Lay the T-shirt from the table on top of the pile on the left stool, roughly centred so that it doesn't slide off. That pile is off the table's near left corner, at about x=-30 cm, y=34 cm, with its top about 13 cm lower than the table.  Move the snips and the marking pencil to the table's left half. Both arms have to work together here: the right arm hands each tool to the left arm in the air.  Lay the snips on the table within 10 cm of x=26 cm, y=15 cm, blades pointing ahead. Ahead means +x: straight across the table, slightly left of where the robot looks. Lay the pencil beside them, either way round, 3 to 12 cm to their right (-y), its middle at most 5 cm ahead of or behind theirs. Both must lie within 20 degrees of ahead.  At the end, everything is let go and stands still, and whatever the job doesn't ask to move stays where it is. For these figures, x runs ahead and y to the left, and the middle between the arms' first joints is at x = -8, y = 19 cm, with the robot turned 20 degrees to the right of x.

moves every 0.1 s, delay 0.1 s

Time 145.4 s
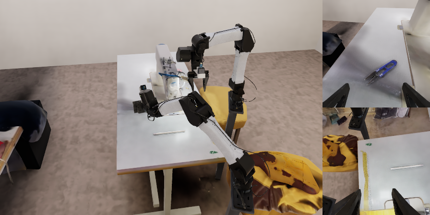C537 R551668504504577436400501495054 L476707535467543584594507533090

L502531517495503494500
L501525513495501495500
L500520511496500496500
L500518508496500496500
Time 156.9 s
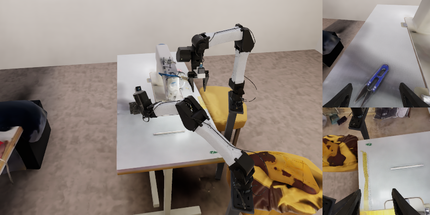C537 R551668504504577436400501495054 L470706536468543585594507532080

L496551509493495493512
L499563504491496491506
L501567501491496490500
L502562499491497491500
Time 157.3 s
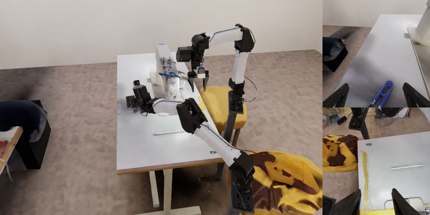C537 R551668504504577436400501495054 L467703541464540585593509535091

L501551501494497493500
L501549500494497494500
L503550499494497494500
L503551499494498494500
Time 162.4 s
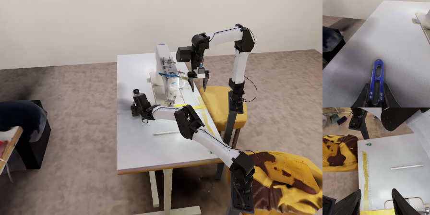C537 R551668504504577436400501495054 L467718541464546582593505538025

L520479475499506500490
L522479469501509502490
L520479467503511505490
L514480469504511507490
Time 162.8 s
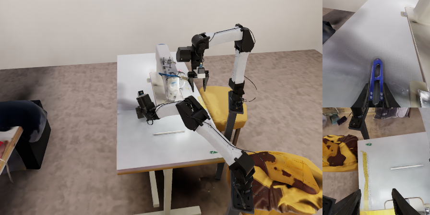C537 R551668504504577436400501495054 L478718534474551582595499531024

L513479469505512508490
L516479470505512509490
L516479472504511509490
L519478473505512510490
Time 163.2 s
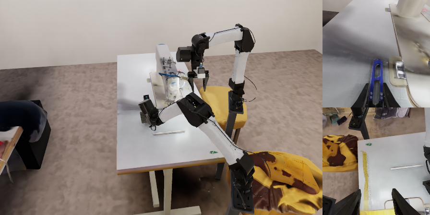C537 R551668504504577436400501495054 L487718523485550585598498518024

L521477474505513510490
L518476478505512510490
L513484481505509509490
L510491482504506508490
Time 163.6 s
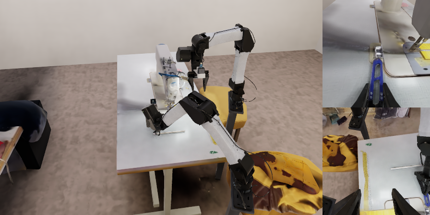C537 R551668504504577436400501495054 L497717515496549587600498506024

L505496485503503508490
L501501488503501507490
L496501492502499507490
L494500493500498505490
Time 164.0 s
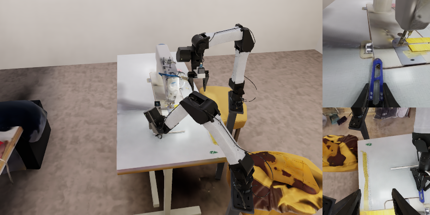C537 R551668504504577436400501495054 L502718511500546589600501500024

L493500493499498504527
L493500493499498504527
L492500493499497504523
L485500494498494506500
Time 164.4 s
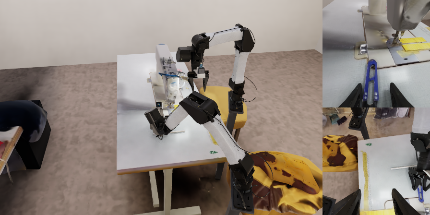C537 R551668504504577436400501495054 L504717511504544590600500495049

L484501494498494505500
L484500494498494505500
L484500494498494505500
L485499494498494505500
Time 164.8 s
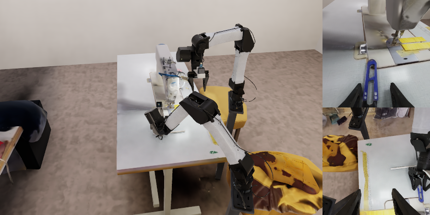C537 R551668504504577436400501495054 L504717511504544590600501495049

L485498495498494504500
L485486492497493503500
L486474489497493503500
L489463481499493502500
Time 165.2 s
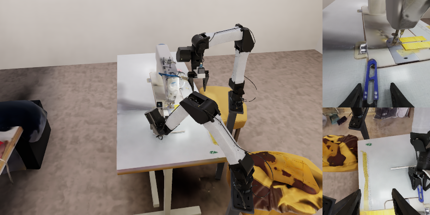C537 R551668504504577436400501495054 L504718510503545589600501496049

L493451477503494501500
L493447482506495503500
L496440484511496504500
L499432486515497505500
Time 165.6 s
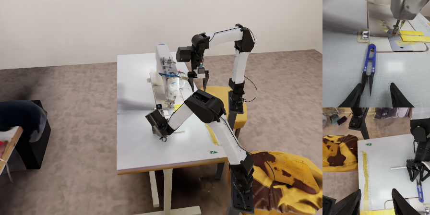C537 R551668504504577436400501495054 L506717500500554584600492505049

L501425484518497506500
L493426496519499510500
L486428509520501514500
L482432520519504517500
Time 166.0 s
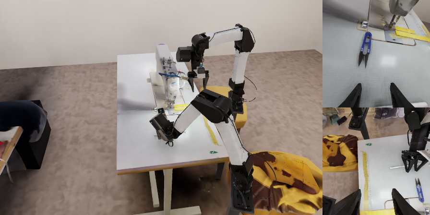C537 R551668504504577436400501495054 L511714490499555583598483513049

L484434518519504517500
R493503498503500500500 L491427506521502515500
R493503498503500500500 L491427506521502515500
R493503499503500501500 L487427510520503517500
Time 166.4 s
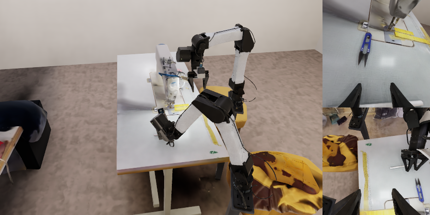C537 R551668504504577436400501495054 L513713489499555584597480515049

R497503500503500500500 L480429518520504520500
R498502500 L482433520519505519500
R491505499506501501500 L488427508521503517500
R491505499506501501500 L488427508521503517500
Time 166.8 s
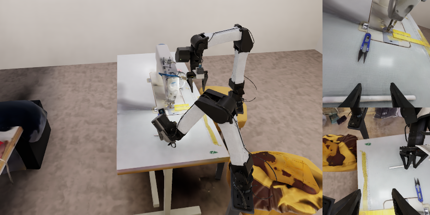C537 R550668503504578437400501495054 L513710487498553585596479516049

R485508497508501501500 L495426497521501515500
R486508499507501500500 L495437498518501514500
R478513499510502501500 L502440489518500510500
R473518500513502501500 L504437485519499510500
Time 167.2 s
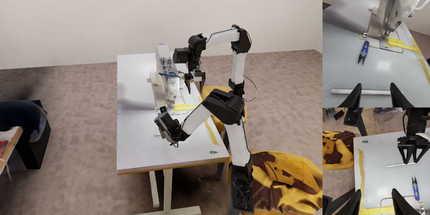C537 R546670502503581442400501495054 L514702483495546589596478517049

R468521500516503501500 L507434479520498509500
R474518501514503501500 L503436486518499511500
R473520504515503501500 L503436486518499512505
R471523507516503501500 L506438484518499511505
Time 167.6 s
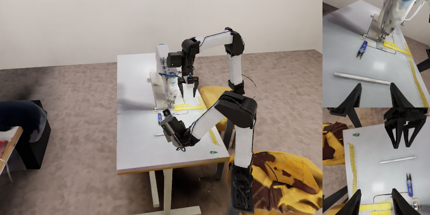C537 R538675501502588452400501497054 L519695474491540591593471522050

R464526507518503502500 L511440477518498509500
R472524507515503501500 L506443484517500511500
R474525510515503500500 L507442483517500511500
R473525512516503501500 L509443481517500511500
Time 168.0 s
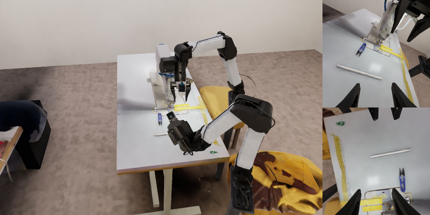C537 R528682502500593464400500499054 L523688466486534593590464526054

R467528513517503501500 L515443474517498509500
R474526512515502500500 L511446481515500511500
R476527515514502500500 L512446481515500511500
R479525517514502500500 L512450481514500510500
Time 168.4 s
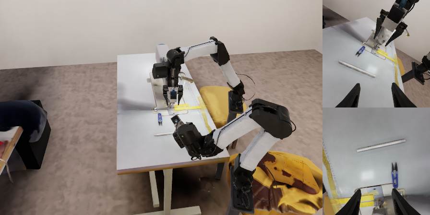C537 R518689505499597476400499501054 L527680457481526595586457529054

R478524518513502501500 L515453478513500510500
R479523518512502500500 L514454482512501511500
R487516514509502500500 L510461491509503512500
R489514513508502500500 L509466493507504511500
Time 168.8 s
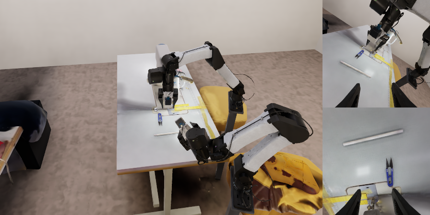C537 R512695507498599486400498501054 L530674450475518595582452530054

R491512514507502500500 L509468493506503511500
R489513514507502500500 L508468491506502512500
R490514514506502499500 L509468493506503513500
R492513513506502499500 L508470495505503513500
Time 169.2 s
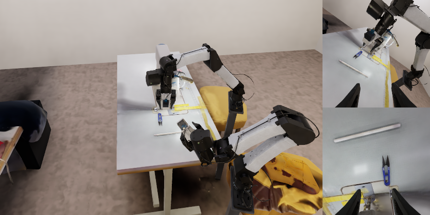C537 R509698509497599490400497502054 L532671446474515595580448530054

R493512512505501499500 L507471495505503513500
R493511511505501499500 L507470495504503514500
R493511511505501499500 L507470495504503514500
R494510511505501499500 L507471497503503515500
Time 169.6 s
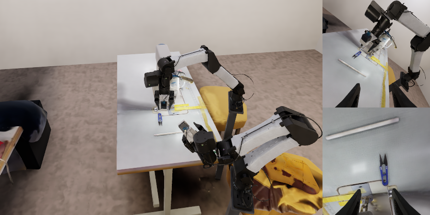C537 R507700510497600493400497502054 L533670444473513595578445530054

R497508510504501499500 L506474499502504515500
R498507509504501499500 L504476500502504515500
R499506509503501499500 L503477501501504515500
R499506508503501499500 L502477501501503516500
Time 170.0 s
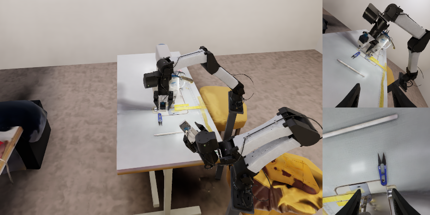C537 R506701510497600494400497503054 L534669443473512596578444529054

R499506508503501499500 L502476501501503516500
R499506507 L501477501501503516500
R500505505 L500480500501502514500
R500502502 L498484500500501512500
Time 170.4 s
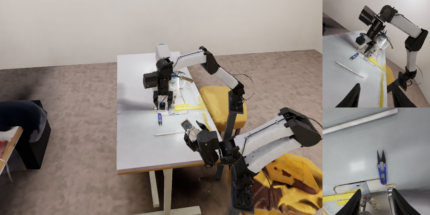C537 R506702512497600496400497503054 L535667443475509596581447526054

L498487500500500509500
L498490500500500506500
L498494500500500504500
L498498500
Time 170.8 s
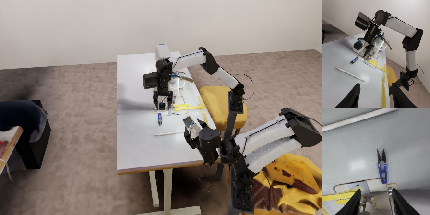C537 R506702513498600497400498503054 L535663443475507597585454525054

hold
L499502500
L499502500
hold
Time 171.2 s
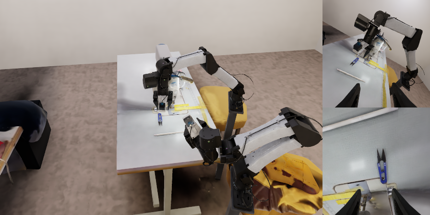C537 R506702513497600497400498503054 L535663443475506597586455525054

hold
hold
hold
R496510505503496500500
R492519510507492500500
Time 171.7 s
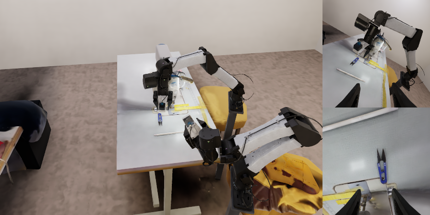C537 R506702513498600497400498503054 L535663443475507597586455525054

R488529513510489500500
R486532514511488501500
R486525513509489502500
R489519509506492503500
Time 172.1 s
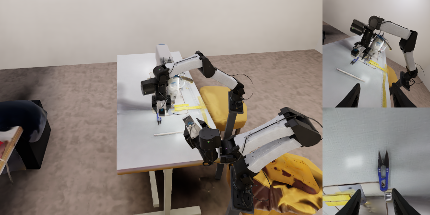C537 R504711516500600505400500495054 L535663443475507597586455525054

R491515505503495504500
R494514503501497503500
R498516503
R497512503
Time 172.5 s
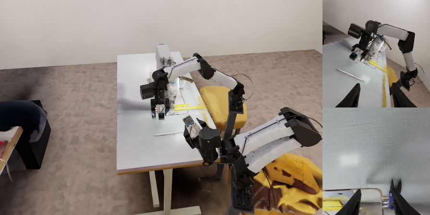C537 R502717517498600508400499491054 L535663443475507597586455525054

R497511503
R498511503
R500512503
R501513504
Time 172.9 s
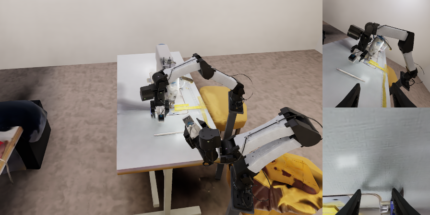C537 R502719517497600508400498490054 L535663443475507597585455525054

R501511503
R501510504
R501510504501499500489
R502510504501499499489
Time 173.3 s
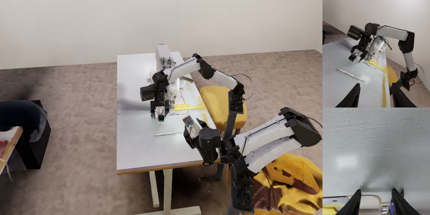C537 R501719517496600508401497490052 L535663443475507597585455525054

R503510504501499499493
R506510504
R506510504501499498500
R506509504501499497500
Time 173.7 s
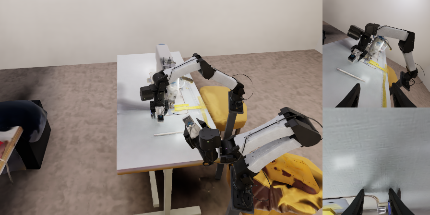C537 R500720517494600508401495490043 L535663443475507597585455526054

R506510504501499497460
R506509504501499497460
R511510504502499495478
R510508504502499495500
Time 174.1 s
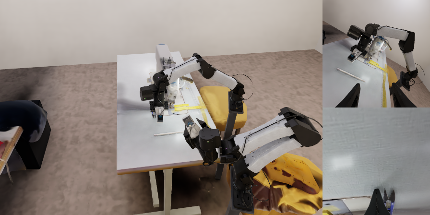C537 R499720517492599508401493490000 L535663443475507597585455526054

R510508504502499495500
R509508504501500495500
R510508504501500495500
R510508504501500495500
